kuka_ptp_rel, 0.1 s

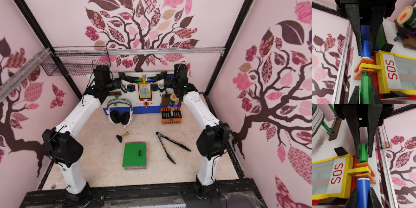R joints 14 110 112 -15 -47 -83, 496 -56 380, 46 87 -17, 34 0 94, 16. L joints -17 113 114 -14 44 81, 495 22 380, 46 -87 -16, -33 0 -94, 13. Camera -73 -51 817, 66 -4 -75, -5 -100 1

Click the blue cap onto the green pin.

R: PTP_REL {A1 0.25, A2 0.11, A3 -0.02, A4 0.15, A5 -0.57, A6 -0.04}
R: GRIP(0.0)
L: PTP_REL {A1 -0.48, A2 0.12, A3 -0.04, A4 0.29, A5 0.76, A6 -0.17}
L: GRIP(0.0)
